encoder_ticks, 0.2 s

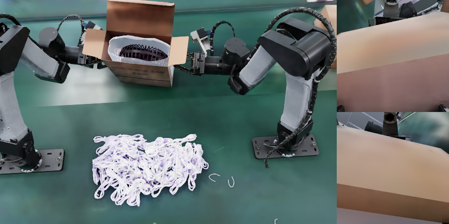R joints 34 112 30 79 -47 57, 261 -72 123, 15 99 -3, 51 -11 -85, 86. L joints -16 121 43 81 85 -64, 294 140 121, -20 -98 0, -47 10 88, 85. Camera -235 -30 809, 43 -1 -90, -6 -100 -2
2439,3319,2389,2948,1513,2697,86,1863,3429,2542,2968,3018,1318,85

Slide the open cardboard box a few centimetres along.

2409,3346,2475,2853,1439,2514,85,1851,3418,2606,2746,3004,1641,86
